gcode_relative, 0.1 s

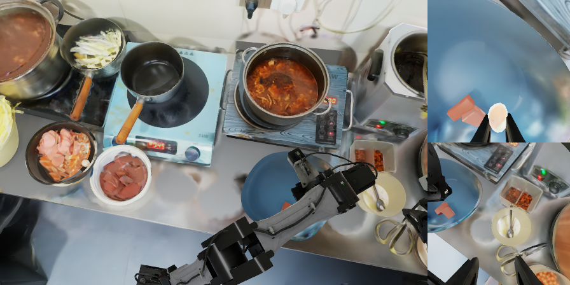R 267 -286 254, 47 31 -83, 55 -83 0, 44. L 307 -74 107, 28 8 -96, 60 -79 11, 17. Camera 89 139 1018, 32 5 -95, 17 -99 0

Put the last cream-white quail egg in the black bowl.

T2 G91 G1 X0.0 Y0.0 Z0.0 A0.0 B0.0 C0.0 S14.9
